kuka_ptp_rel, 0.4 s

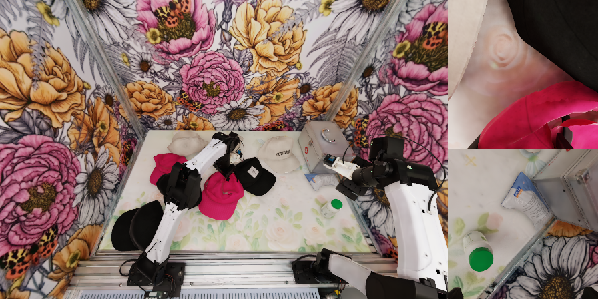R joints -18 68 78 -71 1 -69, 255 -389 253, 46 -16 -87, 66 -59 46, 92. L joints -31 142 130 -78 0 17, 408 53 49, 0 0 -100, -75 -66 0, 51. Camera -60 58 795, 64 -1 -76, -1 -100 0

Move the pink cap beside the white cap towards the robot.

R: GRIP(93.2)
L: PTP_REL {A1 -1.19, A2 -8.71, A3 -1.69, A4 -6.09, A5 0.46, A6 5.91}
L: GRIP(10.6)
